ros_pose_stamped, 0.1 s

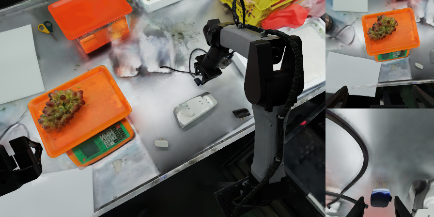R 442 -275 41, 0 21 -98, -100 -5 -1, 45. L 274 256 393, 48 0 -88, 0 -100 0, 93. Camera 137 26 729, 33 -14 -93, -39 -92 0
right_pose: {position: {x: 0.4416, y: -0.2751, z: 0.0409}, orientation: {x: -0.722, y: 0.684, z: 0.073, w: 0.075}}
right_gripper: {position: 0.0447}
left_pose: {position: {x: 0.2737, y: 0.2560, z: 0.3930}, orientation: {x: -0.969, y: 0.002, z: -0.245, w: 0.001}}
left_gripper: {position: 0.0932}

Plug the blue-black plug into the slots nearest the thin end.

right_pose: {position: {x: 0.4400, y: -0.2739, z: 0.0330}, orientation: {x: -0.716, y: 0.690, z: 0.077, w: 0.072}}
right_gripper: {position: 0.0439}
